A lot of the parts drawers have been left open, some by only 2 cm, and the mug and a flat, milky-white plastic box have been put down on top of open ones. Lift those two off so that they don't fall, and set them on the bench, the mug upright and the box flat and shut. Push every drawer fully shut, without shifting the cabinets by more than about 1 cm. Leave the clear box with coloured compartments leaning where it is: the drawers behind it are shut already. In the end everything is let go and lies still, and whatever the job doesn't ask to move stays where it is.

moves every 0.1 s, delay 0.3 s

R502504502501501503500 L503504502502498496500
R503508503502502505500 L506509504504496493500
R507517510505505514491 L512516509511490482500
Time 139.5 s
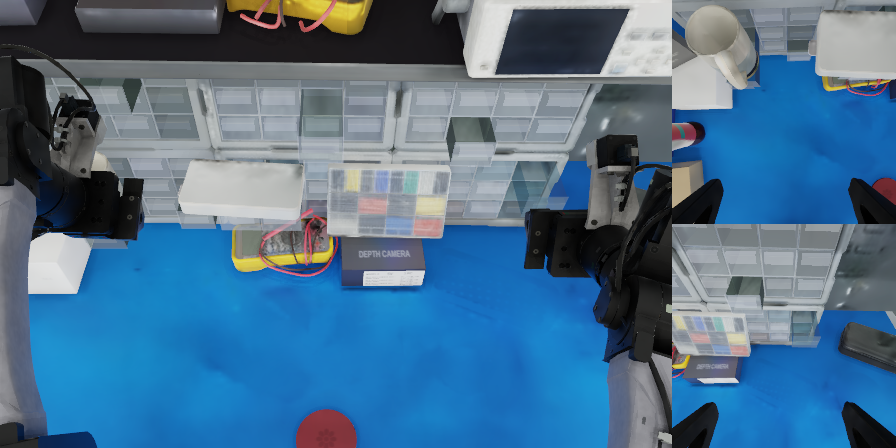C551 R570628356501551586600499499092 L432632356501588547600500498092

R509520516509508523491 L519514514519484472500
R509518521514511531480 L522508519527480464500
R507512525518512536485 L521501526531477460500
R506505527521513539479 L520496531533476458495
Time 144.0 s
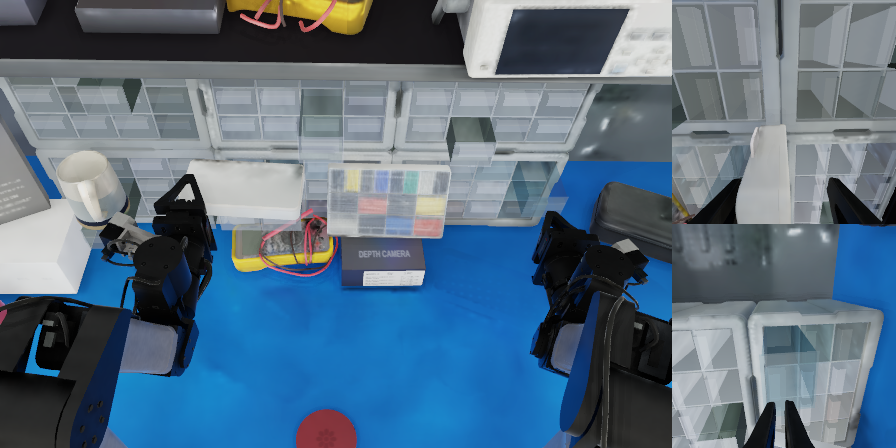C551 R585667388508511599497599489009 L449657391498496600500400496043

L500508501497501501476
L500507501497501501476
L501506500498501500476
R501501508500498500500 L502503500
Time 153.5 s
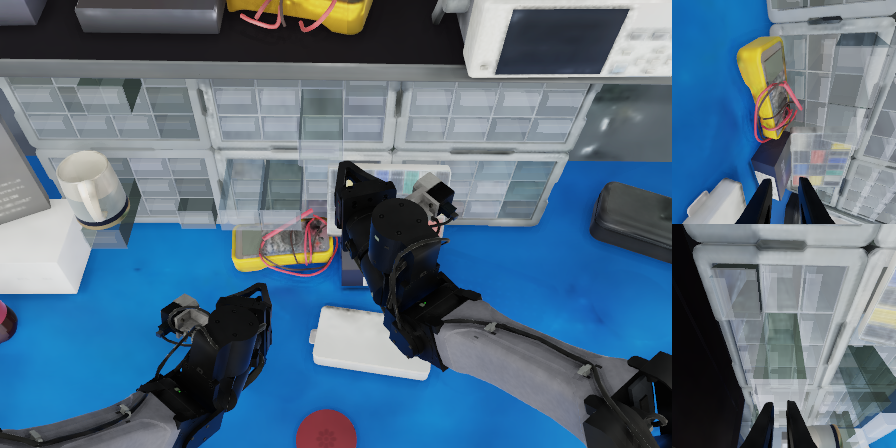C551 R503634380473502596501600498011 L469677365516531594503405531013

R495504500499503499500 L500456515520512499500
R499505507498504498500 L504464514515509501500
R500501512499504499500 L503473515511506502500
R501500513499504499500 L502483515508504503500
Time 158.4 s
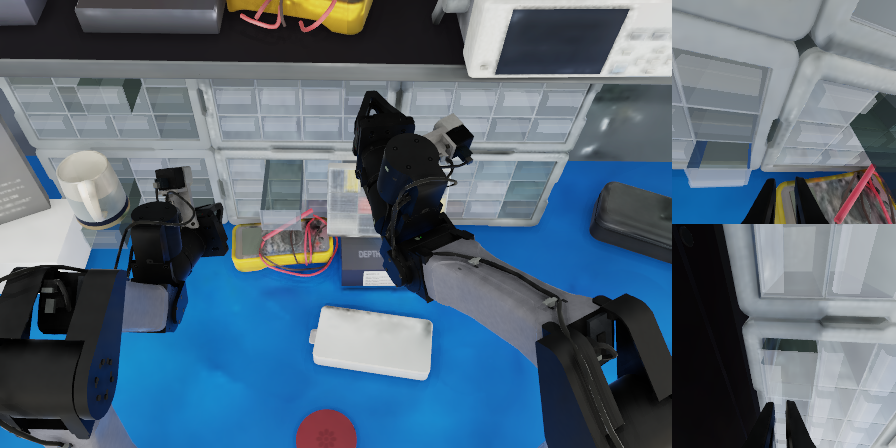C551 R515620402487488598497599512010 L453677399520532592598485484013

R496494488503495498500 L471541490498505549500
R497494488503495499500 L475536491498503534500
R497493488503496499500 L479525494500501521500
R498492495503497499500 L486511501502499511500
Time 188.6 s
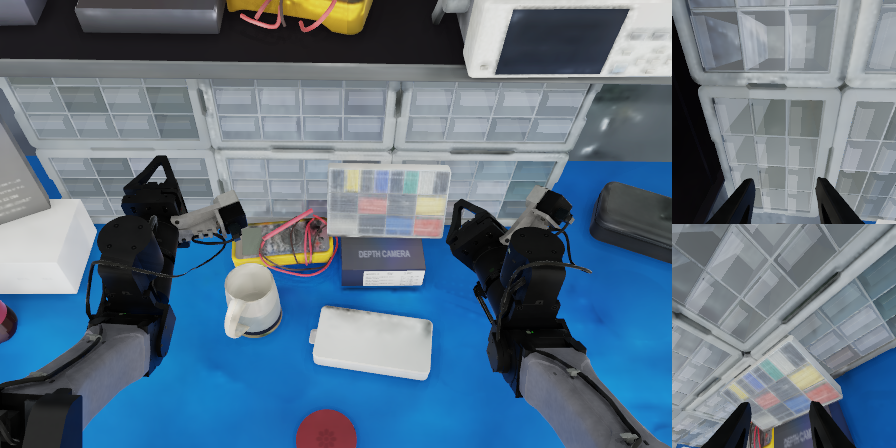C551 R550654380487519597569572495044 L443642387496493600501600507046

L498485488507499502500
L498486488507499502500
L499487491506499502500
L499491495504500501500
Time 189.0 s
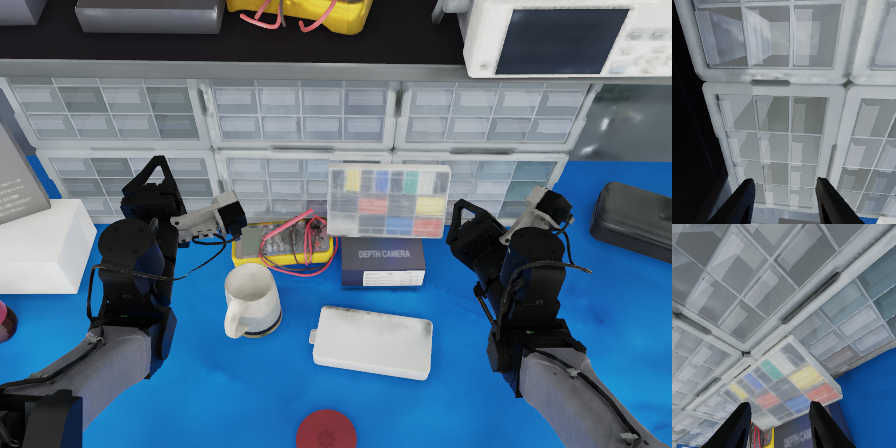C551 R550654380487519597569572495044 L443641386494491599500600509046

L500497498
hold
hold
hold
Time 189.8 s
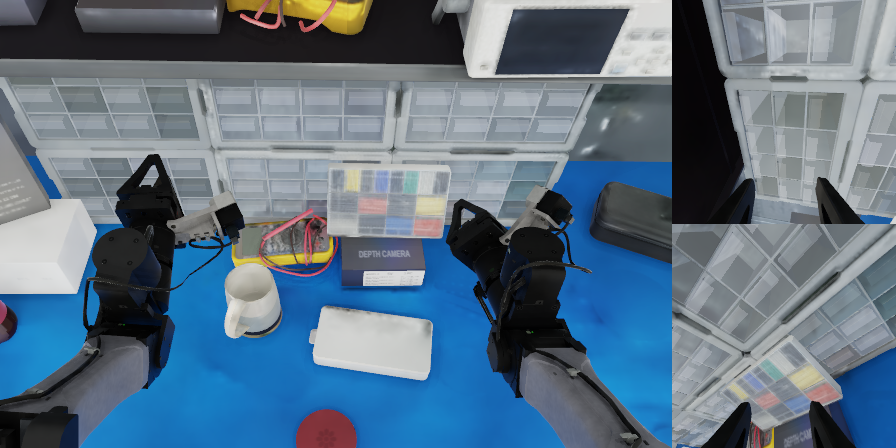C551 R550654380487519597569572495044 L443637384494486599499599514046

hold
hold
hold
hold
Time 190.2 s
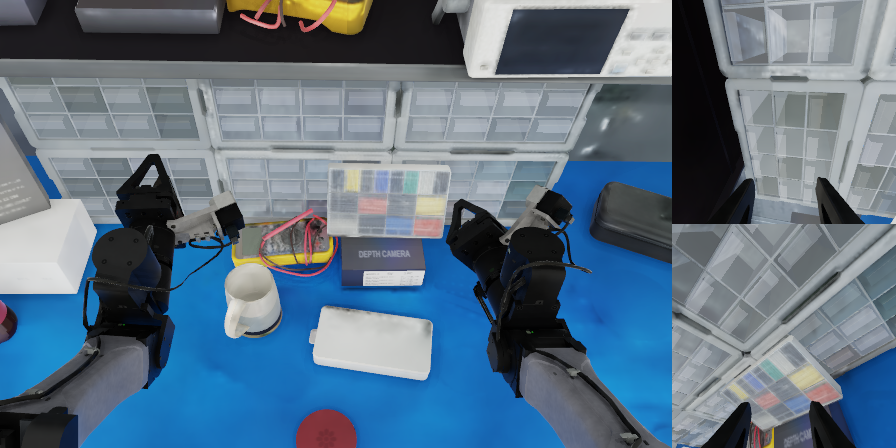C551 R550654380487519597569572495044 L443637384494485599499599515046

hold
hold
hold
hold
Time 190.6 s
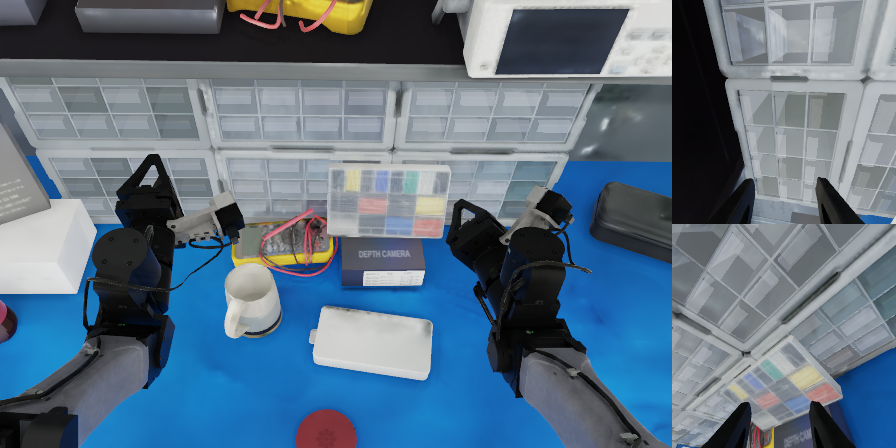C551 R550654380487519597569572495044 L443637384494485599499599515046

done
